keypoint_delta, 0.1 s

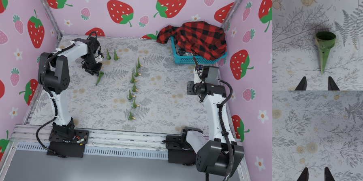R 315 720 427, 4 83 56, 100 0 -6, 22. L -231 815 570, 3 100 -2, 95 -4 -30, 30. Camera 876, 2 87 49, 100 -2 0

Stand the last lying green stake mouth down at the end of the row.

R500500500496500500504500500 L515493500495503497485499496
